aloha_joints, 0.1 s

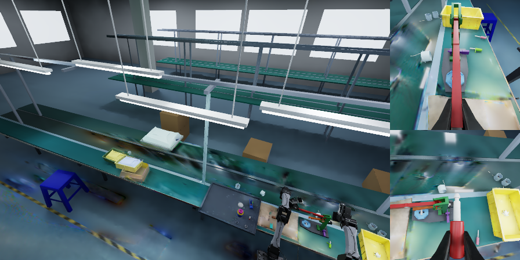R joints -5 73 94 -65 13 -1, 319 -264 359, 67 -28 -69, -23 -96 16, 17. L joints -10 135 128 -77 61 82, 440 -26 187, -11 -86 -49, -99 11 3, 12. Camera -861 589 1754, 80 25 -54, 30 -95 0
[-0.175, 2.353, 2.235, -1.344, 1.069, 1.429, 0.13, -0.096, 1.274, 1.646, -1.139, 0.229, -0.025, 0.19]

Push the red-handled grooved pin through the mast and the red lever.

[-0.210, 2.311, 2.190, -1.233, 1.066, 1.359, 0.00, -0.090, 1.273, 1.645, -1.137, 0.227, -0.022, 0.00]
